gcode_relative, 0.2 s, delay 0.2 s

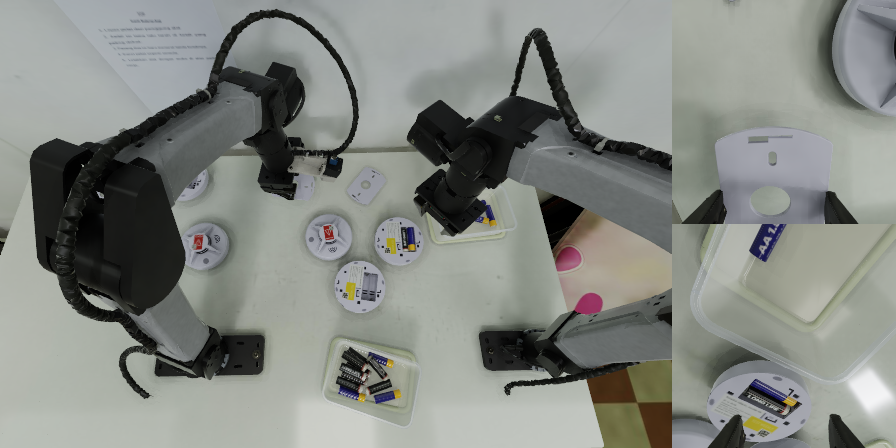R 233 -118 99, -7 0 -100, -77 -64 6, 49. L 332 158 66, -4 -13 -99, -99 15 2, 59. Camera 43 73 624, 33 -1 -94, -2 -100 0

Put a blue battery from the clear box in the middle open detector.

T1 G91 G1 X4.8 Y-12.3 Z0.1 A-0.8 B0.2 C-5.1 S24.3
T2 G91 G1 X-10.2 Y-20.0 Z3.1 A0.1 B0.0 C-2.4 S55.2
